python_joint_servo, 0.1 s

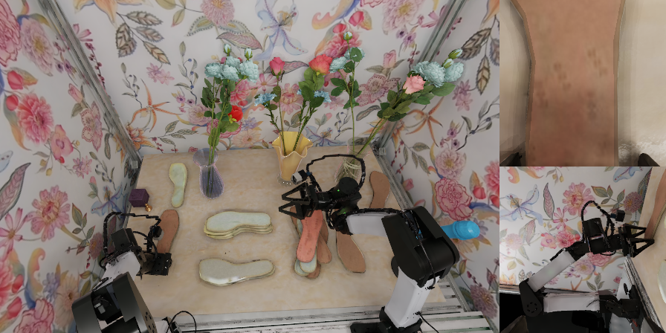R joints 16 107 49 68 -75 95, 335 -36 216, -3 100 3, 8 4 -100, 77. L joints 29 83 36 -26 14 36, 250 396 15, 37 -7 -93, -16 -99 2, 78. Camera -80 79 883, 65 -2 -76, -5 -100 -2
right.servo_j([0.273, 1.872, 0.855, 1.179, -1.315, 1.657])
right.gripper.move(0.077)
left.servo_j([0.500, 1.453, 0.622, -0.459, 0.239, 0.623])
left.gripper.move(0.078)

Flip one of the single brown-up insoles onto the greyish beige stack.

right.servo_j([0.272, 1.868, 0.850, 1.211, -1.294, 1.676])
